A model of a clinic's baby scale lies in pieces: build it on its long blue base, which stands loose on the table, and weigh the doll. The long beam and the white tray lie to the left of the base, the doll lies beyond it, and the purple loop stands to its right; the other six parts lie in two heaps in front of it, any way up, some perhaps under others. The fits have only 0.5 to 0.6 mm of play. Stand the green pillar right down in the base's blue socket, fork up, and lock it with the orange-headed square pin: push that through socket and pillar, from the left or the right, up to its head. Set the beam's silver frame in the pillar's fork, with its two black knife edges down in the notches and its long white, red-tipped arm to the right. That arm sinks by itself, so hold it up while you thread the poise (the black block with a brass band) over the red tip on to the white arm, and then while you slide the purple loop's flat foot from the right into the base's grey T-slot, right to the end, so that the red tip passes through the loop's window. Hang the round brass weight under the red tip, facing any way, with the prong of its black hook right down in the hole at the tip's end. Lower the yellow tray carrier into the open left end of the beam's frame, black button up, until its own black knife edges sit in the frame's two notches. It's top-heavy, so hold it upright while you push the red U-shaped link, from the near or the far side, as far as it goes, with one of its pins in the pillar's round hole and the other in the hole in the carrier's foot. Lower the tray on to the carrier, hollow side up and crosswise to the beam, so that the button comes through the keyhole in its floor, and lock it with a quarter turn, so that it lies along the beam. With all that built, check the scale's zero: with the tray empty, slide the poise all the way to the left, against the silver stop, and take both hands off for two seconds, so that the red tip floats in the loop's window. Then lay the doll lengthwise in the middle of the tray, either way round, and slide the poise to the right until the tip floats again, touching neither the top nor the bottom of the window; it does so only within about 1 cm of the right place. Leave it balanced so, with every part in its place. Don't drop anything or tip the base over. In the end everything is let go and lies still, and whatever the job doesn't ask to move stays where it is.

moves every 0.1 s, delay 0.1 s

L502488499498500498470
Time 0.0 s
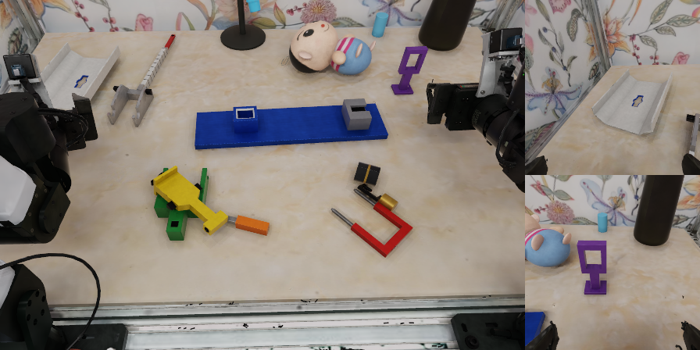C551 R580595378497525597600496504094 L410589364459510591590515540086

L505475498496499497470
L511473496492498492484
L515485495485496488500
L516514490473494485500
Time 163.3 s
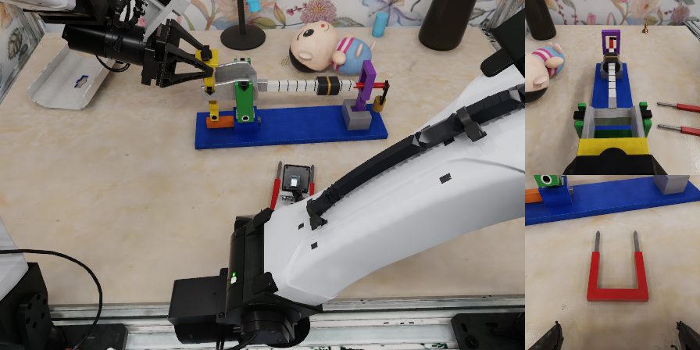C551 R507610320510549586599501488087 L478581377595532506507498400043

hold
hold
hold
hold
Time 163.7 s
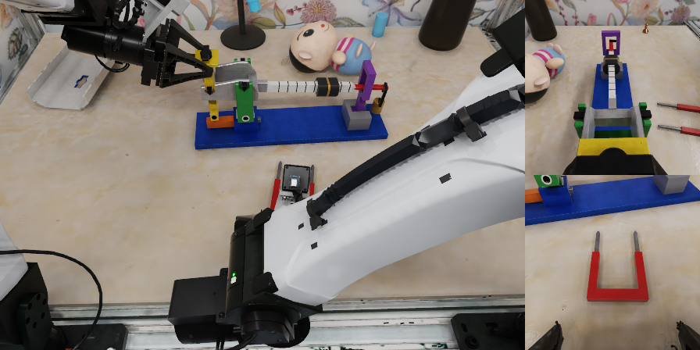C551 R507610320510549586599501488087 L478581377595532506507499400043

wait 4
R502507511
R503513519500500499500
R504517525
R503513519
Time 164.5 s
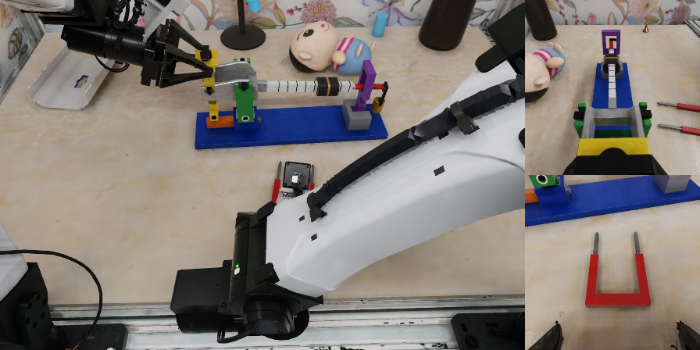C551 R508613325512550586599500486087 L478581377594532506507499400043

R499511515
R498508513
R499508514
R501507514
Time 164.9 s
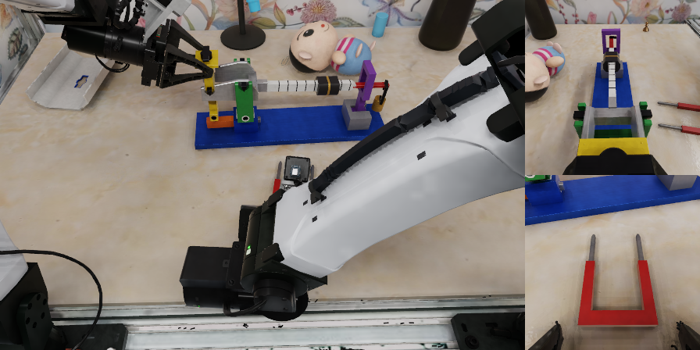C551 R508615328512550586599500486087 L478581377594533506507499400043

R500506512
R500506510
R501506510
R502506511
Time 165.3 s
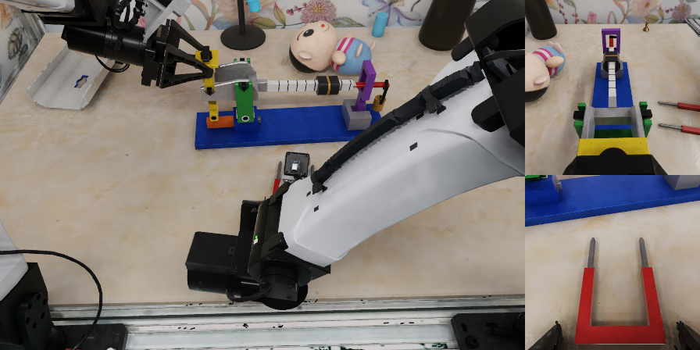C551 R508617331511551586599500487087 L478581377594533506507499400043

R502504509
R501503507
R500501504
R500501503
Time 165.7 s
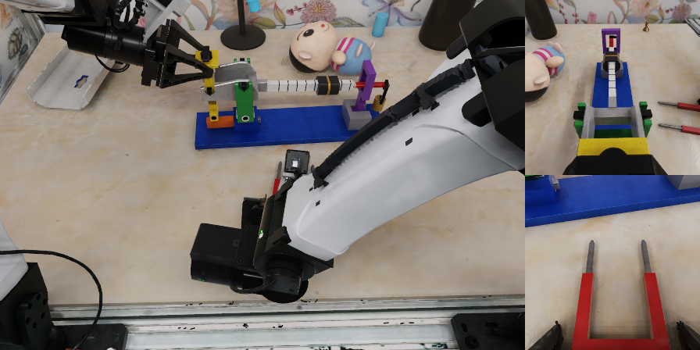C551 R508618333511551586599501487087 L478581377594533506507499400043

R501501503
R502501503
R502500502
R502500502
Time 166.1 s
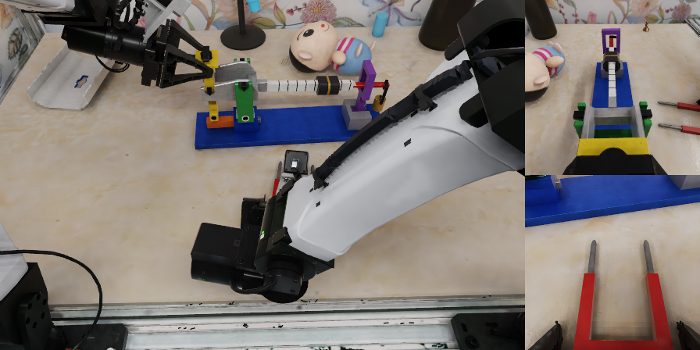C551 R508618333510550586599501488087 L478581377594533506507499400043

hold
hold
hold
hold
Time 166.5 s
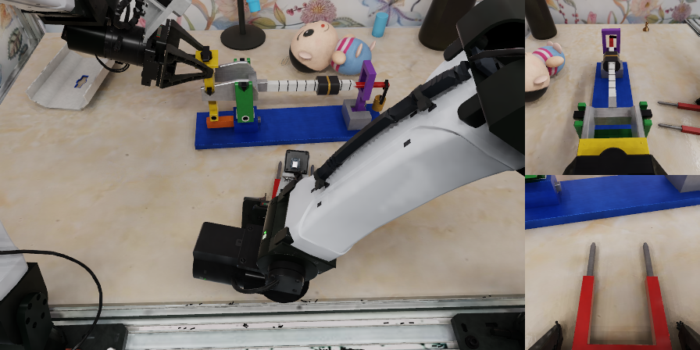C551 R508618334510549587599500488087 L478581377594533506507499400043

hold
R500500499500501500465
R500500499500501500465
R500500499500501500481
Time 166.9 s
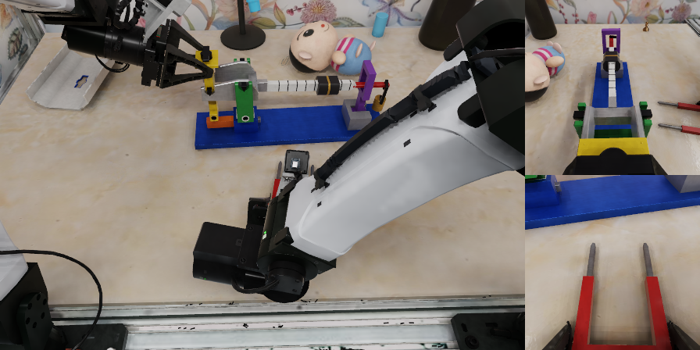C551 R509618334510549587599500488066 L478581377594533506507499400043

R500500499500501500487
R500500499500500500487
R499500499500500500487
hold
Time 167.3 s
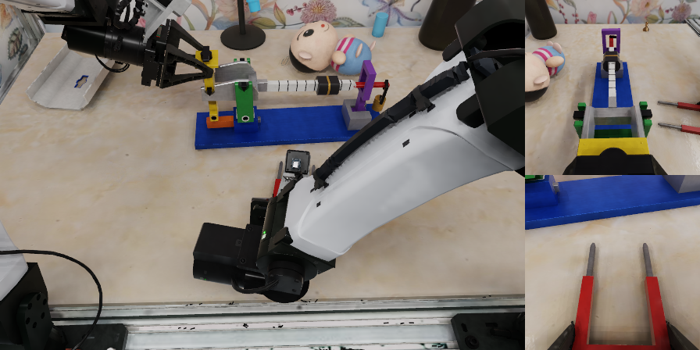C551 R509618334511549587599500488066 L478581377594533506507499400043

hold
hold
hold
R499483500
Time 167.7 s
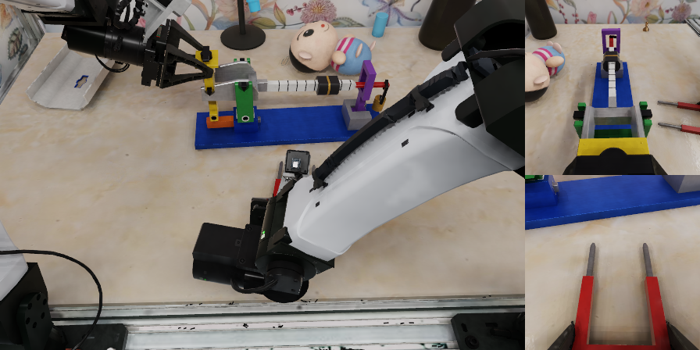C551 R509618334511549586599500487066 L478581377594533506507499400043

R499466500
R493458499500498499490
R485453499500497500490
R476463499500494498490
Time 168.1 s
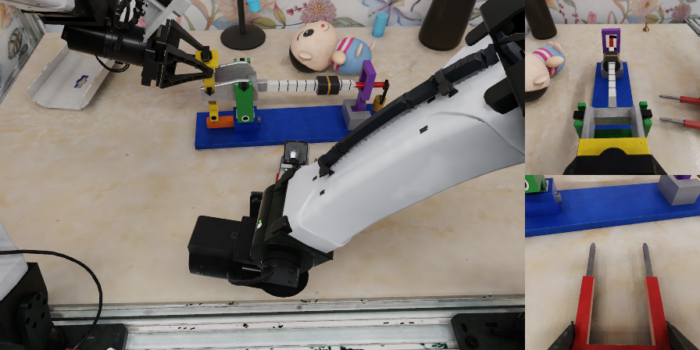C551 R507609334512549586599498488066 L478581377594533506507499400043

R470474497500491494490
R463485496499488490490
R457493497499486488490
R461499498499487488490
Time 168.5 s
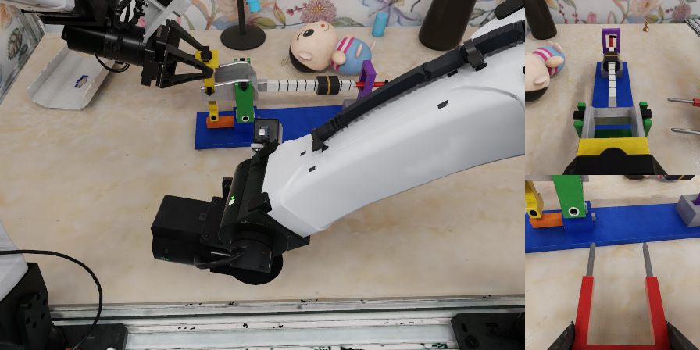C551 R496605334507549587600492496066 L478581377594533506507499400043

R467500503499488489490
R472497508500490492490
R476496509500492495490
R481496512500494498490
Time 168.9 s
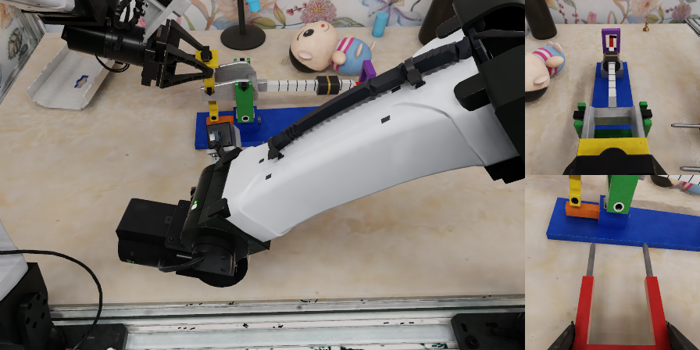C551 R488607334504549587598480506066 L478581377594533506507499400043

R486495514500496500490
R489495516
R489495515500498503490
R488495513500498504490
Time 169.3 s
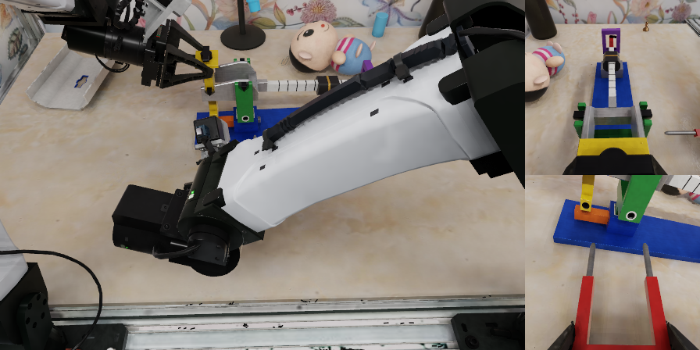C551 R487607338504549587597476508066 L478581377594533506507499400043

R488496511500498504490
R488496511500498505490
R488497510500499505490
R489496507500499505490
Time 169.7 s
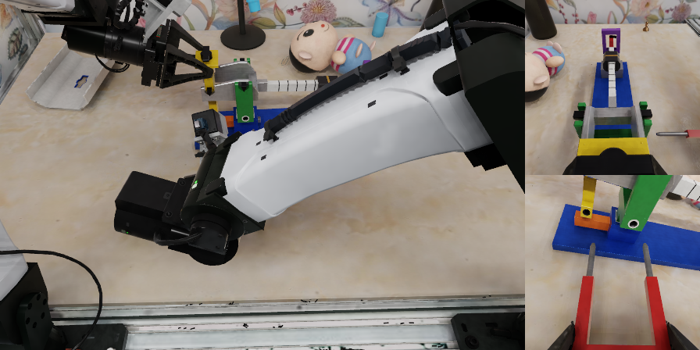C551 R487606341504548587597476509066 L478581377594533506507499400043

R490496505499499505490
R490496503499499505490
R490495503500499505490
R490495503500499505490
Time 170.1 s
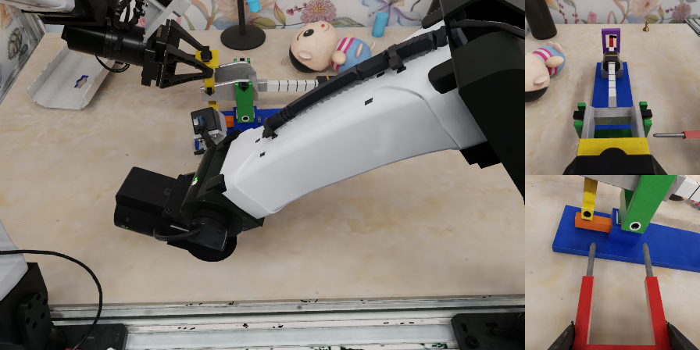C551 R486607341504549587597476509066 L478581377594533506507499400043

R491496503500499505490
R492497502500499505490
R494497502500499504490
R496497501
